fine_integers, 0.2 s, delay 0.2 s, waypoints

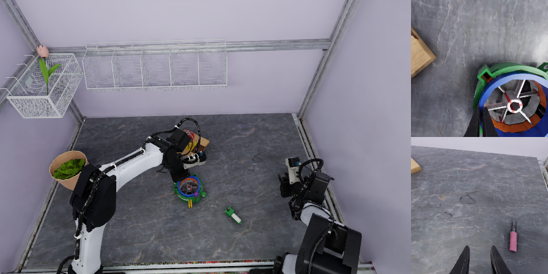R 342 -370 82, 84 19 -50, 21 -98 -1, 25. L 365 17 61, 13 -24 -96, -94 -35 -4, 6. Camera -106 -60 888, 63 -1 -78, -2 -100 -1
34235,-37044,8250,-26121,-2746,-15004,2549,36540,1715,6126,24508,-17180,3742,552

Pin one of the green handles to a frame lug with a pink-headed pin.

32968,-43023,3811,-28048,662,-14538,2602,36283,1251,6328,18810,-22476,2864,0
